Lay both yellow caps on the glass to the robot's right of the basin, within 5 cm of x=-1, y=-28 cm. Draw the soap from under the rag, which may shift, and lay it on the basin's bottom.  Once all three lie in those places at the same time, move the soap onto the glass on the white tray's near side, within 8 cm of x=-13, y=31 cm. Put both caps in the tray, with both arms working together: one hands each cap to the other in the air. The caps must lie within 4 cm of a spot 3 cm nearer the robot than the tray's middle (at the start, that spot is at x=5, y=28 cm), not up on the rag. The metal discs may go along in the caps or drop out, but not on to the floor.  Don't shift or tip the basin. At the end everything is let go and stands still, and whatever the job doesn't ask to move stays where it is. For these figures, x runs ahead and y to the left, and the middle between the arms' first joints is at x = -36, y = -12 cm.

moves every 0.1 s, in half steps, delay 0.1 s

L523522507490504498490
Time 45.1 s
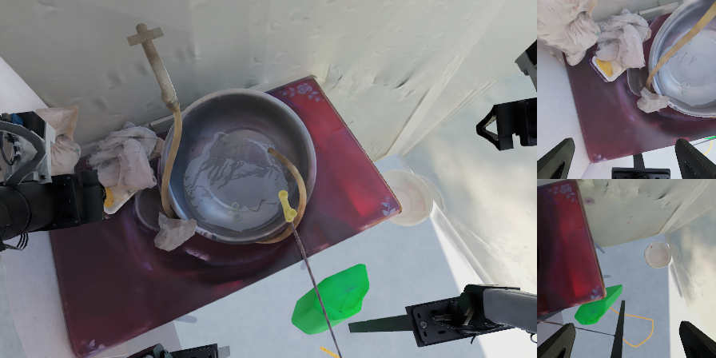C565 R595617326490587548598501518093 L422616296490588547598502517092

L546546514482506497490
L575578523469508496485
L584596527461506495489
L589602531458502496484
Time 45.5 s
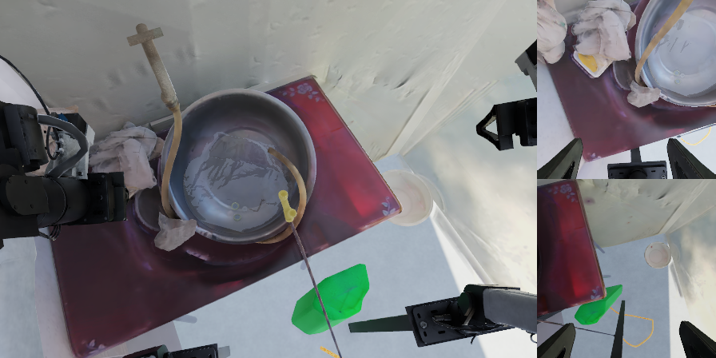C565 R595617326490587548598501518093 L435627299497594535600501506073

L589604531458500498489
L591602530458500498485
L593602532458500498490
L595602531458502498485
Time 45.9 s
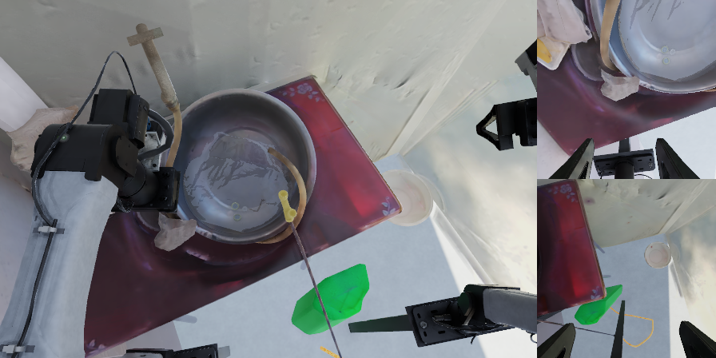C565 R595617326490587548598501518093 L452646304500600509600500498053

L598598534460504499489
L600590540465504497485
L602586542466504493490
L590592540473502492494
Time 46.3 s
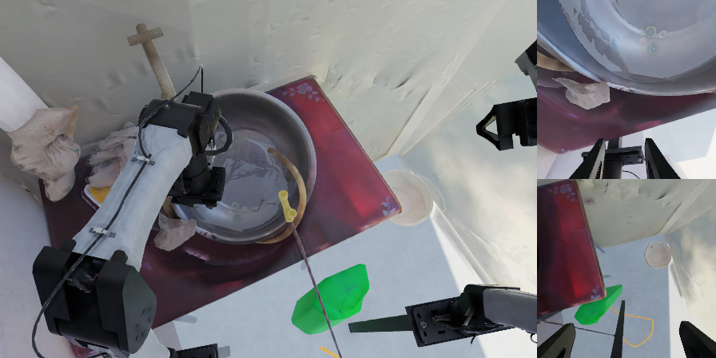C565 R595617326490587548598501518093 L467665309498599484600501491033

L574598540478500491500
L550602541488498493500
L532606549498496493500
L520594542502494494500
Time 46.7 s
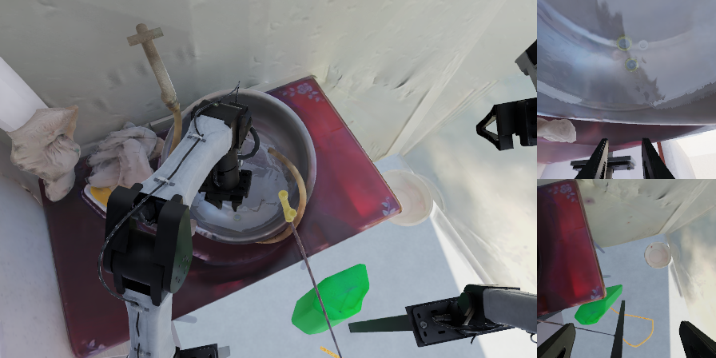C565 R596617326490587548598501518093 L475684315499596473599498489032

L514584531501496496500
L507554514
L504530501496496499500
L505514498
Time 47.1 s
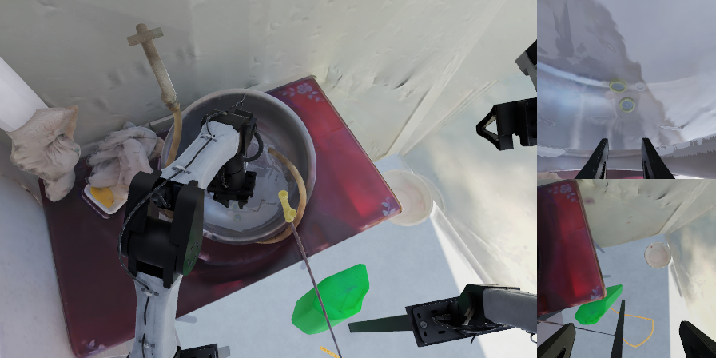C565 R596617326490587548598501518093 L476693318500597474599498489032

L506510500
L506510500
L504510501
L504510500
L503508499
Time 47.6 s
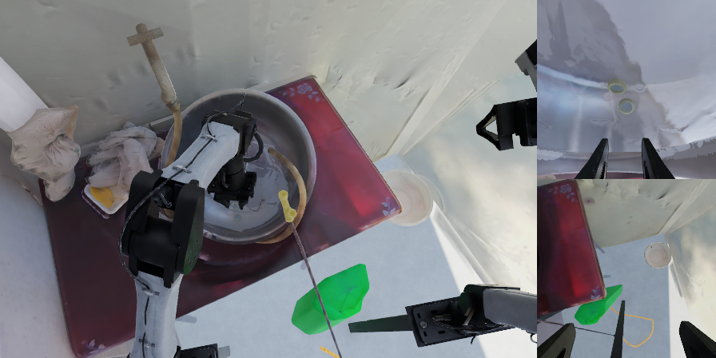C565 R596617326490587548598501518093 L477694319500597474599497490032

L503504499
hold
hold
hold
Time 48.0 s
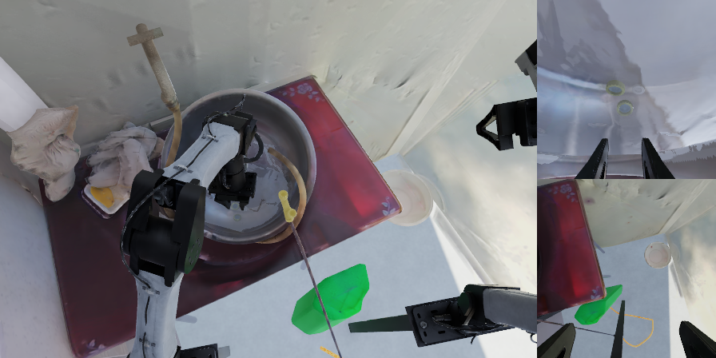C565 R596617326490587548598501518093 L477694318501597474600497491032

L499514497
L500526496
L500540489
L499546487
L499542487
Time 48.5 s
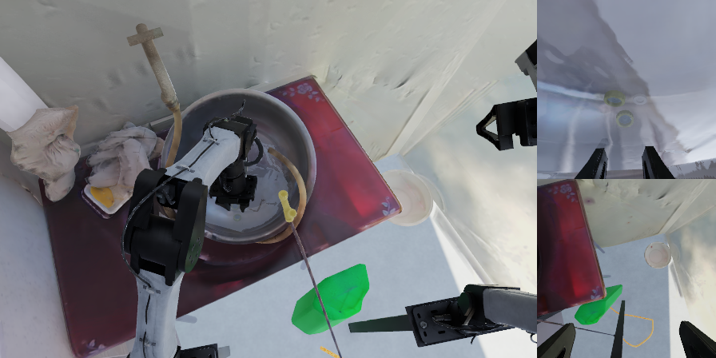C565 R596617326490587548598501518093 L477700318501597475600496491032

L501534487
L502522490
L501516492
L503512493
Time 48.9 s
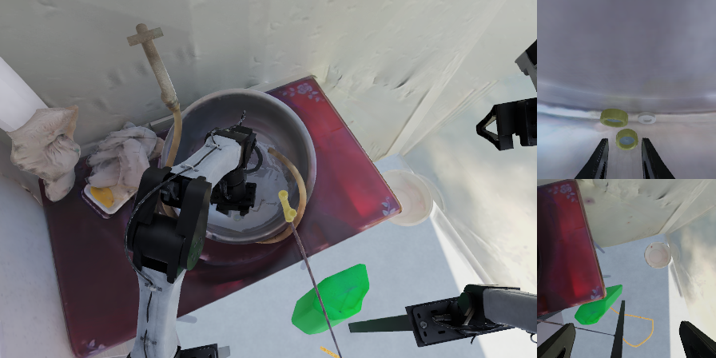C565 R596617326490587548598501518093 L476705316501597474600497492032

L504510495
L504508495
L502508494
L502508494
L502508494
L502508494
L504508495
L502508494498502499495
L502508494498500499495
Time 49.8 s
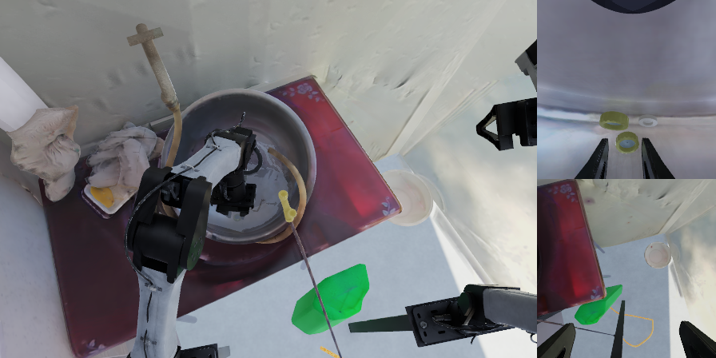C565 R596617326490587548598501518093 L476706316501597474600496492029

L502508494498502499494
L504508495498502499494
L502508494498500499494
L502508494498500499494
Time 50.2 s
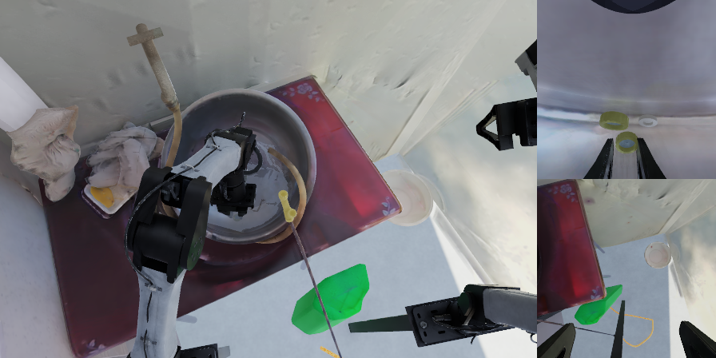C565 R596617326490587548598501518093 L476706316501597474600496492021

L504508495498502499494
L502508494498502499494
L502508494498502499495
L502508494498502499495
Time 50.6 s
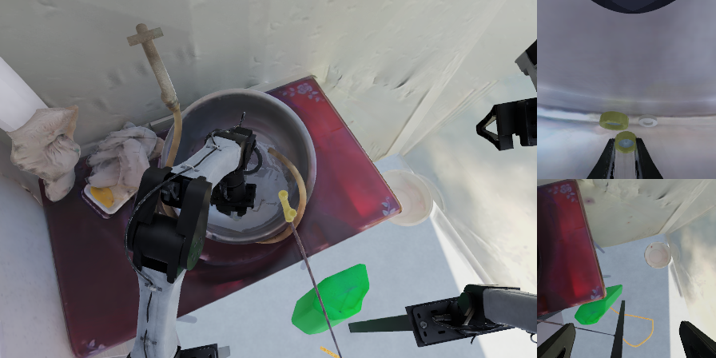C565 R596617326490587548598501518093 L476706316501597474600496492020

L502508494498502499507
L504508495
L502508494
L502508494
L502508494
L502508494
L504508495
L502508494
L502508494
L502508494
L504508495
L504508495
L502508494
L503488499
L502470505
L510428519503504499500
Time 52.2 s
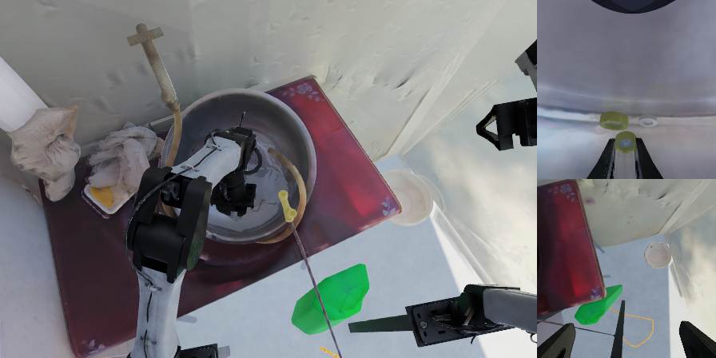C565 R596617326490587548598501518093 L476705315501596473600497492020

L516388536510508497500
L536360555526520495500
L554340560537532493500
L570324558546544492500
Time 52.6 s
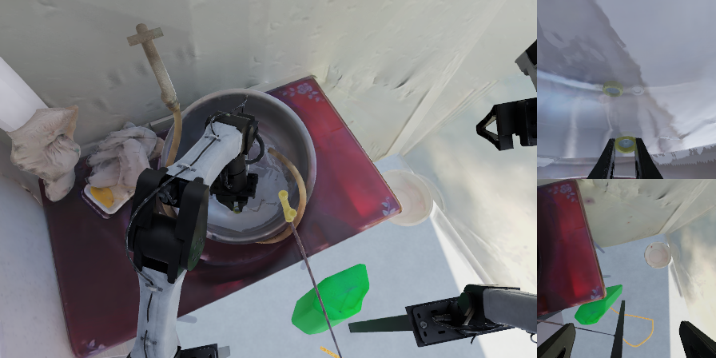C565 R596617326490587548598501518093 L480691319501596473599496488020

L574310557553548491500
L580324553556548490500
L587342547556548490500
L608380536555544487500
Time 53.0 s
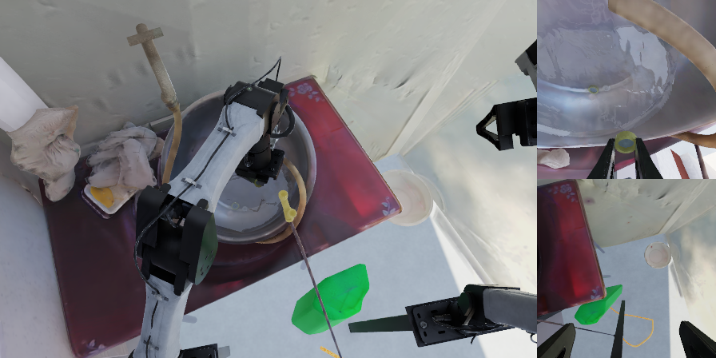C565 R596617326490587548598501518093 L496668328504600497593495465020

L628406529553542485500
L641434524550538481500
L648442522549534479500
L643470518542530480500
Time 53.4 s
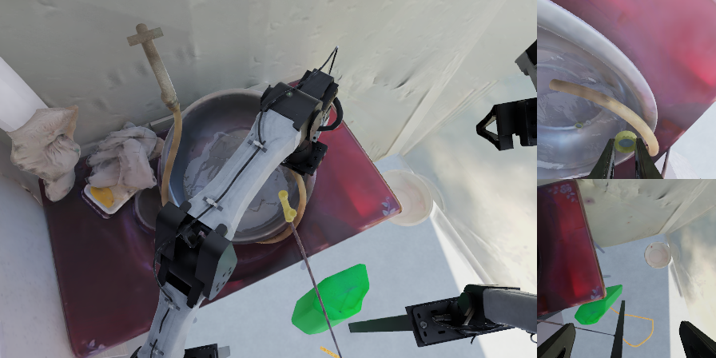C565 R596617326490587548598501518093 L521661332518596519583495445020

L638496516536528484500
L619536519528522489500
L603568521519518495500
L568580525513512501500
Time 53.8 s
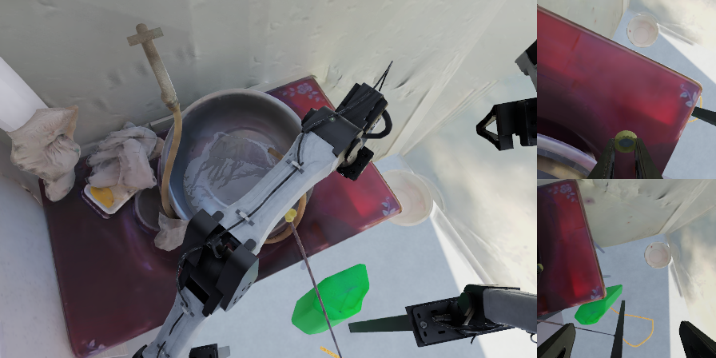C565 R596617326490587548598501518093 L545664334534589532575495434020

L542580525509506506500
L521564523506504507500
L512550520505504509500
L509534514507504505500
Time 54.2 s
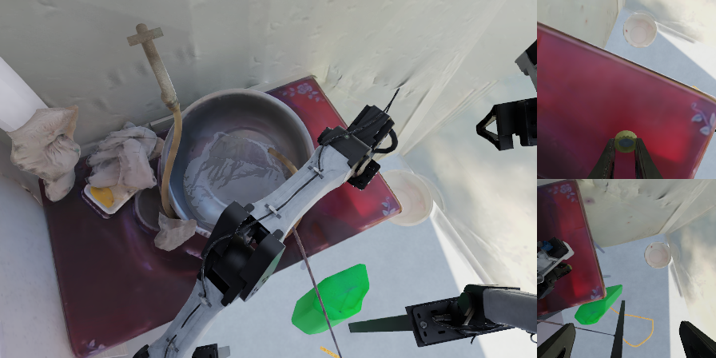C565 R596617326490587548598501518092 L549682336531591528574496433020

L510522517509504504500
L506514513509502504500
L502524507507502505500
L499524504507502505500
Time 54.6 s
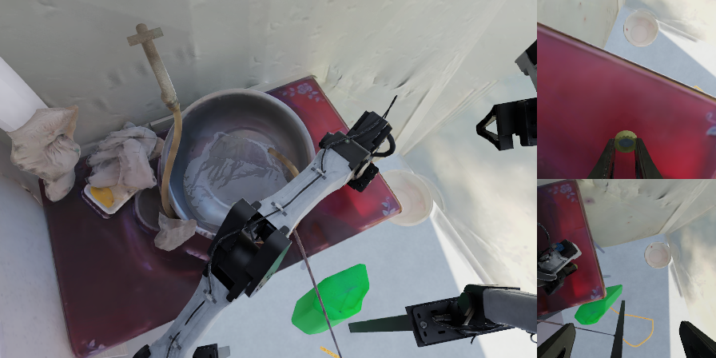C565 R596617326490587548598501518092 L551685338532590530574496433020

L496524500504504506500
L496514500504504506517
L499502504505504504517
L499500502505502504509
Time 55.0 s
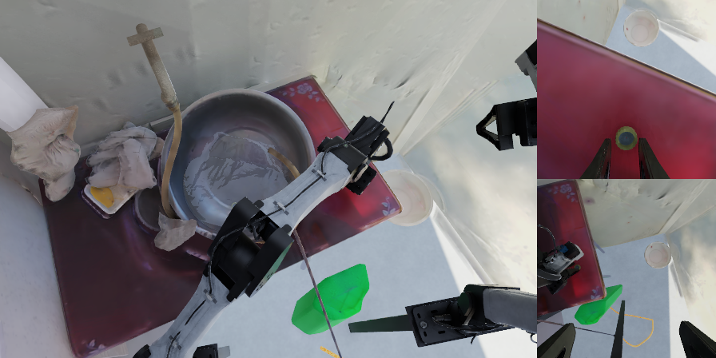C565 R596617326490587548598501518092 L551688337532590530574496433036

L499500502505502504500
L499500502504502506500
L499498504505502504500
L501498503505504504500
L501496503505502504500
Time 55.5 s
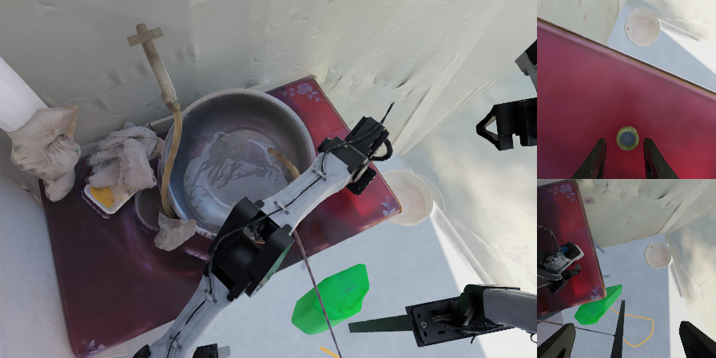C565 R596617326490587548598501518092 L550689338531590530574498432036

L502496501
L502496501
L501496503
L501496503
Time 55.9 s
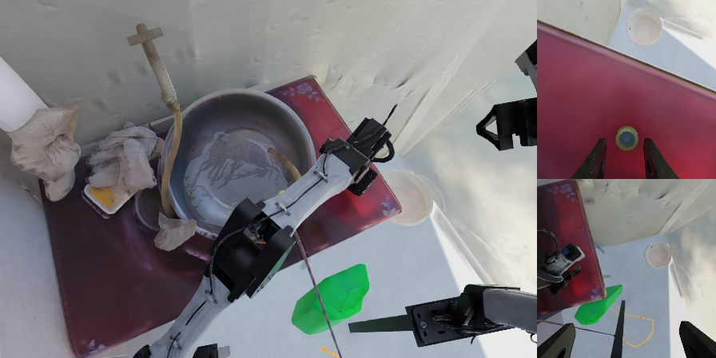C565 R596617326490587548598501518092 L550689337530590531573500432036

L501496503
L501496503
L501494503
L501494503
L499496502
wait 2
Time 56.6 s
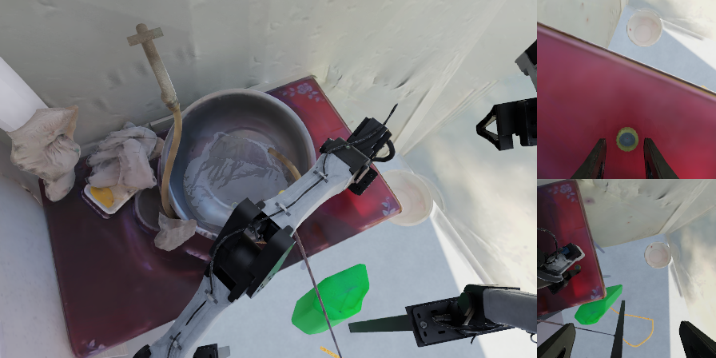C565 R596617326490587548598501518092 L551689338530590532573500432036

hold
L493482495
L487464489
L484424485501500496500
L483382483505500493500
L468340483506498491500
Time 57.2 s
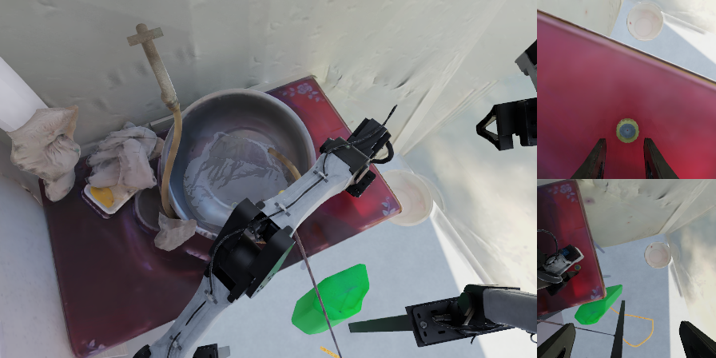C565 R596617326490587548598501518092 L548687335527592528573500432036

L455316489508496490500
L424326496505488493500
L393344505501482498500
L362384506490476503500
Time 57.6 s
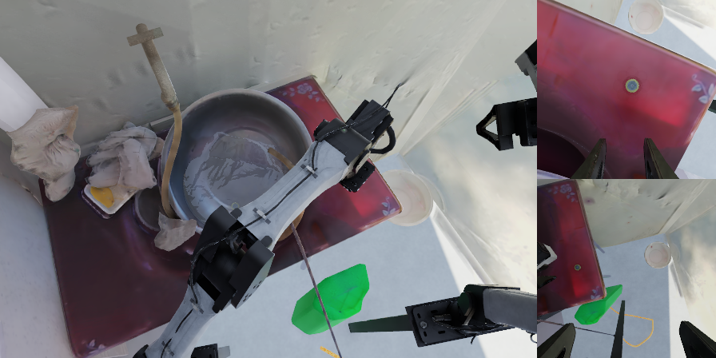C565 R596617326490587548598501518092 L536667331522594525576500435036

L352414504486472507500
L348444494479470511500
L349460490476470512500
L365478488483462506500
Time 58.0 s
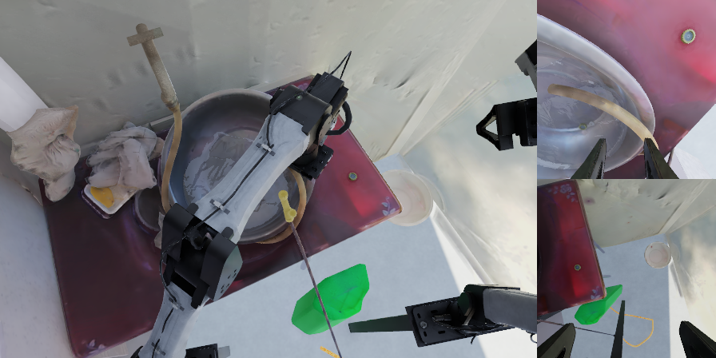C565 R596617326490587548598501518092 L509662329506599510585500448036

L378488486489454500500
L403512473498438493500
L424532468509426488500
L435548457511416487500
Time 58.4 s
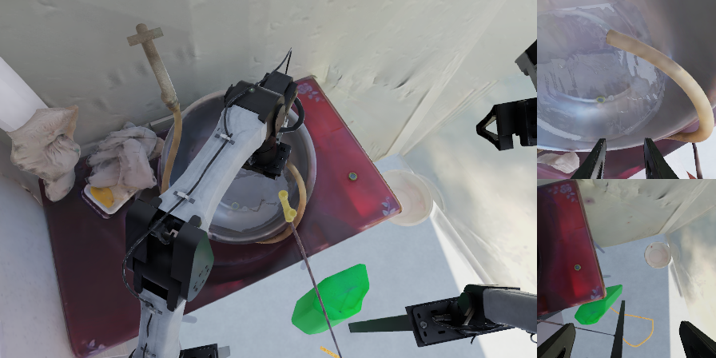C565 R596617326490587548598501518092 L492668328504600509596499472036

L437552453510408485500
L435556457512404485500
L432558460512400485500
L438562467511410487495
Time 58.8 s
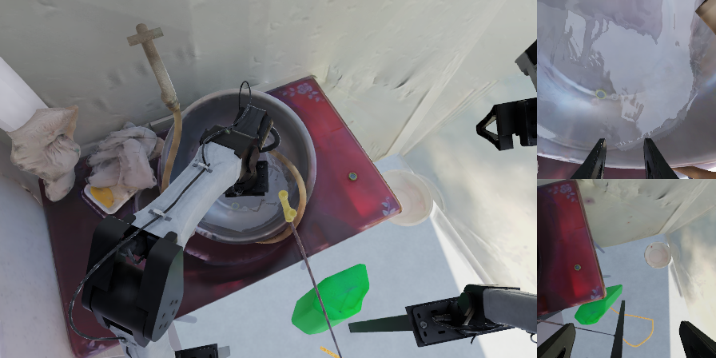C565 R596617326490587548598501518092 L483680323505598517599493514036

L444566473511418489495
L458564486507440492500
L470558495504458495500
L478534500503474497500
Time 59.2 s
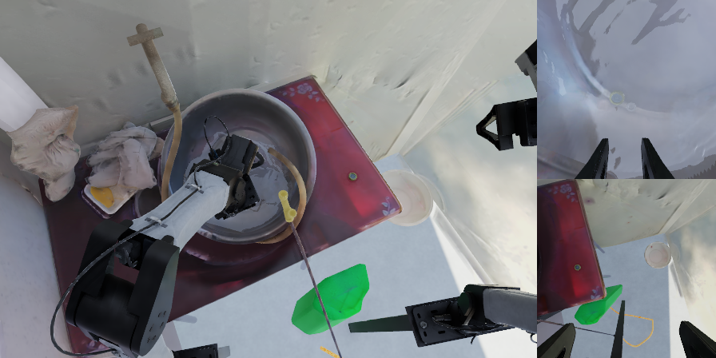C565 R596617326490587548598501518092 L477691321503597524589486543031

L481526493500484500500
L482518486497490501500
L485512490497492501500
L485512490497492501500
